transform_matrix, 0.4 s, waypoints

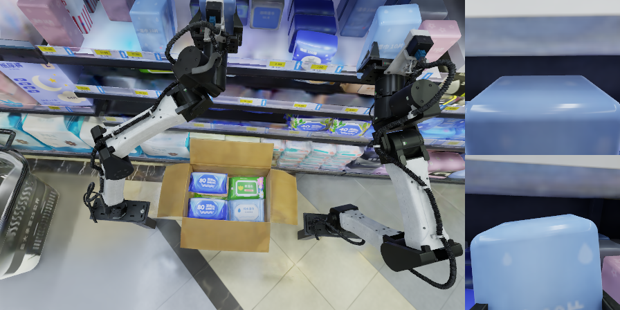R 340 -361 545, 97 -7 22, -8 -100 4, 72. L 393 42 561, 95 1 31, 1 -100 0, 73. Camera -149 -21 966, 39 1 -92, 7 -100 2
right matrix: -0.219 -0.077 0.973 0.340 0.055 -0.996 -0.066 -0.361 0.974 0.039 0.222 0.545; gripper: 0.072
left matrix: -0.309 0.010 0.951 0.393 -0.007 -1.000 0.008 0.042 0.951 -0.004 0.309 0.561; gripper: 0.073

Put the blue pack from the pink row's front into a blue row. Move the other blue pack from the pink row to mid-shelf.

right matrix: -0.299 -0.001 0.954 0.386 0.004 -1.000 0.000 -0.366 0.954 0.004 0.299 0.557; gripper: 0.062
left matrix: -0.236 -0.003 0.972 0.408 -0.025 -1.000 -0.009 0.015 0.971 -0.026 0.236 0.527; gripper: 0.061
